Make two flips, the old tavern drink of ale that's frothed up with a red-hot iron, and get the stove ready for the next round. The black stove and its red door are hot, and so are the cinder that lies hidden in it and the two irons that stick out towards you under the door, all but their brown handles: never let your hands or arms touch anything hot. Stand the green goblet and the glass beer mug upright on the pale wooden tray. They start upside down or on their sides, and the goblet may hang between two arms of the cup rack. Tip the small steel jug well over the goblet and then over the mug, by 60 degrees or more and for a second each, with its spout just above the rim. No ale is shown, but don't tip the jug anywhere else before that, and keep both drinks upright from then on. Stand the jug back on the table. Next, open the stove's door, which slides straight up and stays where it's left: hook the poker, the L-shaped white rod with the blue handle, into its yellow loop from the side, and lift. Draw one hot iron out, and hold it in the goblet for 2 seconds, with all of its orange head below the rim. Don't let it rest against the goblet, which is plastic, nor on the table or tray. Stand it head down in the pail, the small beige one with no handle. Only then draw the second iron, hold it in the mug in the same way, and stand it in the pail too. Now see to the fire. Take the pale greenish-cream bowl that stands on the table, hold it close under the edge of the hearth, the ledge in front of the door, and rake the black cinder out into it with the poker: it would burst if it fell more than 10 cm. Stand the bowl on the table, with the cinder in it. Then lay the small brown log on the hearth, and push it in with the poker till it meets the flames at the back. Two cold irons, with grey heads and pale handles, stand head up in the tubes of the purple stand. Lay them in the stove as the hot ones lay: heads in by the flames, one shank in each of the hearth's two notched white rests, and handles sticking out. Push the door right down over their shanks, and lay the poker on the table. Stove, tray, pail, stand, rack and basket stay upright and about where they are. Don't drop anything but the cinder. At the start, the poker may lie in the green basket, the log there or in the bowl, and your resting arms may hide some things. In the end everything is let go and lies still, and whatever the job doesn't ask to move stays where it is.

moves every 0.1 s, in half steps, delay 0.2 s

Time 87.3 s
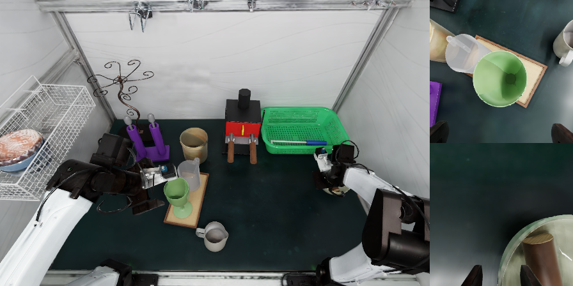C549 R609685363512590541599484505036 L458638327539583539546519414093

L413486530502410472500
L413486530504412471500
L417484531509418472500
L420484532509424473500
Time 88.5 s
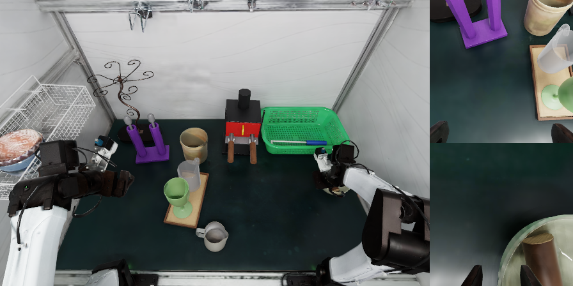C549 R609685363512590541599484505036 L432634337516576563598496479093

L494496505508498503500
L494494505508498503500
L494496505508498503500
L495496504
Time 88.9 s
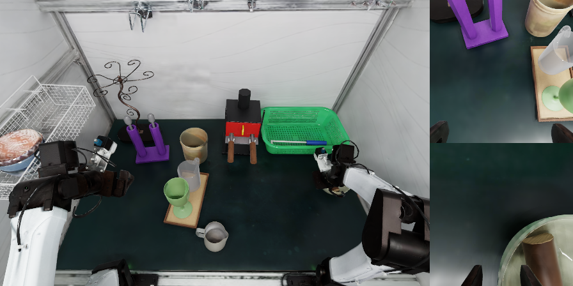C549 R609685363512590541599484505036 L431634337516575564598497480093

L497498504
hold
hold
hold
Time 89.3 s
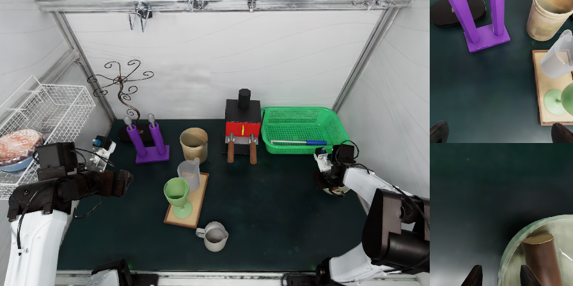C549 R609685363512590541599484505036 L431633338515573566598498480093

hold
R500498500500500500464
R500498500500500500463
R500500500500500500486
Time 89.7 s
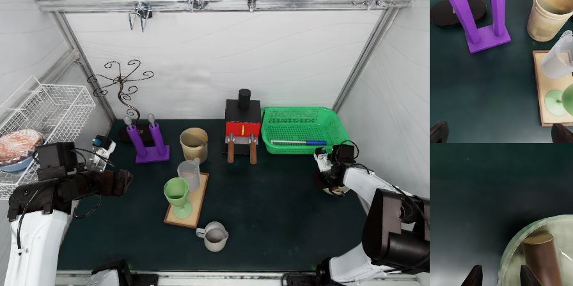C549 R609685363512590541599484505014 L431633338514574566598499480093

R497500499500498500495
R497500499498498501495
R497500499498498501495
R495488494496498502495
R495476489495498503495
R490454489495496503495
R488432493496494502495
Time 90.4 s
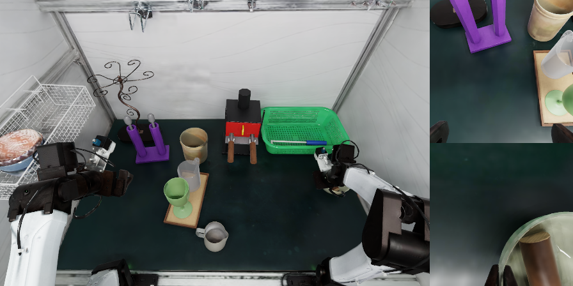C549 R609685363512591541599484505005 L431633338514574566598499481093

R475420490497482499495
R464410490502470495495
R439422474501452493495
R414438459497438493495
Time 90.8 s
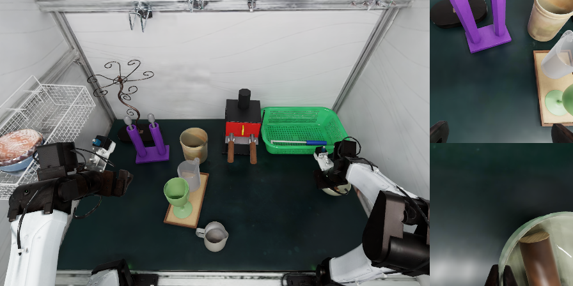C549 R606679359507593535599488511005 L431633338514574566598499481093

R395452448496426495495
R390460441494422496495
R388470438496418497495
R387476434496418497495
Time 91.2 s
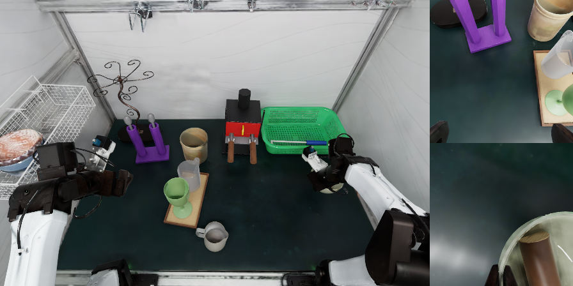C549 R591673354497595532590488543005 L431633338514574566598499481093

R389482433500416500495
R389484435501416502495
R390484437504416505495
R391484439505416506495
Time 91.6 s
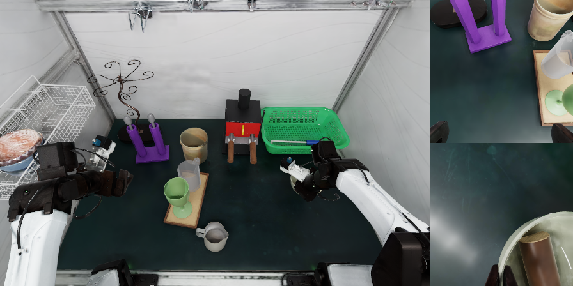C549 R573672344484596524564491576005 L431633338514574566598499481093

R388486442511416510495
R387486448515418513495
R386490446517418516495
R385490449518418518495
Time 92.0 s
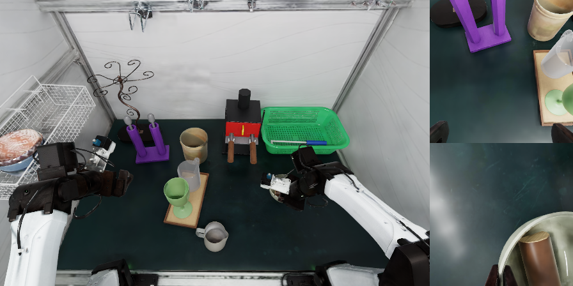C549 R555673335473595514527493596005 L431633338514574566598498481093

R393496451518424520495
R398500453517428521495
R417512464515444517495
R430520474512456516495
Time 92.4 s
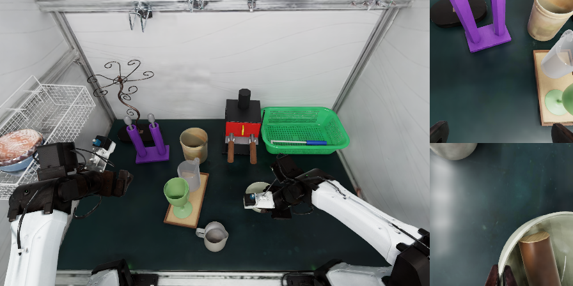C549 R538675325463593505489490599005 L431633338514574566598498481093

R456520486510474511495
R474516497508486507495
R482502504508492507495
R485494505508494507495
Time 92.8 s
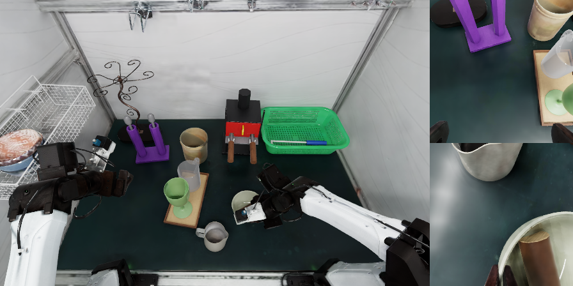C549 R531681321460592500474488596005 L431633338514574566598498481093

R485490505505494506495
R486488502505494506495
R487488502505494506495
R487486502505494506495
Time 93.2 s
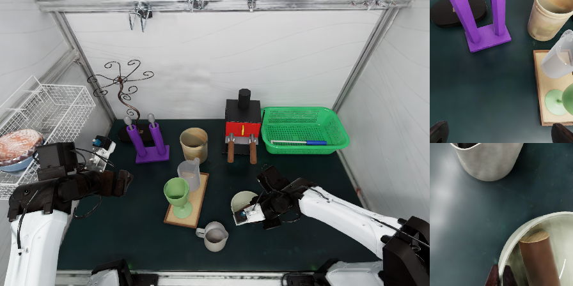C549 R531682321460592500473488596005 L431633338514574566598498481093

R487486502505496506495
R489488501504496505495
R491488500
R495490503
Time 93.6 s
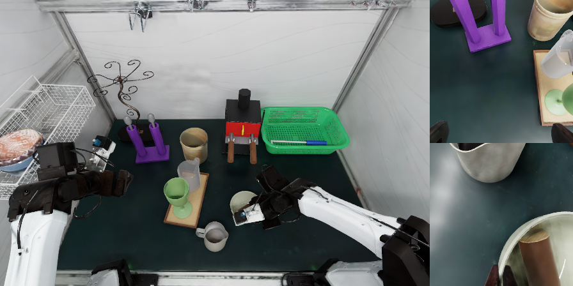C549 R530681321459591501472486595005 L431633338514574566598498481093

R497490504
R497494504
R499496503
R499496503
